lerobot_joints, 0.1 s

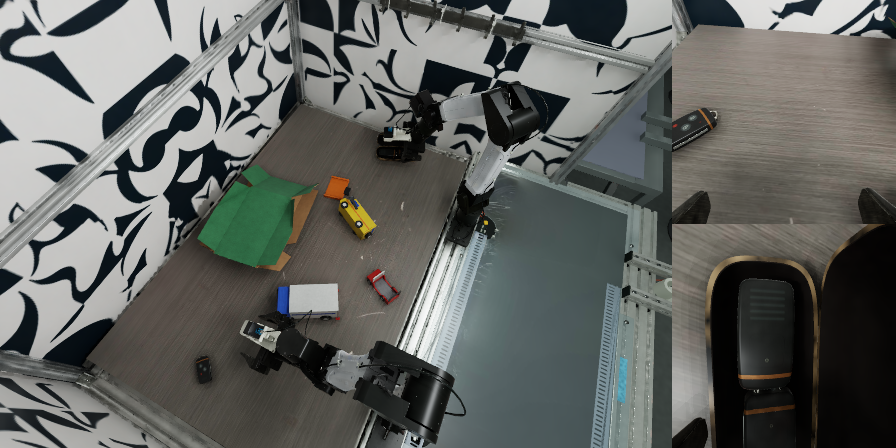R joints -36 91 47 -25 -9 -60, 279 -476 35, 37 -8 -92, 38 -90 23, 92. L joints -1 89 21 44 -3 -3, 385 313 77, 90 6 -42, 8 -100 3, 93. Camera 127 384 944, 22 -45 -87, -90 -44 0
{"right_j1.pos": -36.5, "right_j2.pos": 91.0, "right_j3.pos": 46.8, "right_j4.pos": -25.5, "right_j5.pos": -8.7, "right_j6.pos": -60.0, "right_grip.pos": 99, "left_j1.pos": -0.6, "left_j2.pos": 89.4, "left_j3.pos": 21.4, "left_j4.pos": 43.7, "left_j5.pos": -3.4, "left_j6.pos": -3.2, "left_grip.pos": 100}

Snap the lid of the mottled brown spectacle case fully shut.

{"right_j1.pos": -36.4, "right_j2.pos": 91.0, "right_j3.pos": 46.4, "right_j4.pos": -25.3, "right_j5.pos": -8.9, "right_j6.pos": -59.9, "right_grip.pos": 100, "left_j1.pos": -0.6, "left_j2.pos": 89.4, "left_j3.pos": 21.4, "left_j4.pos": 43.7, "left_j5.pos": -3.4, "left_j6.pos": -3.2, "left_grip.pos": 100}
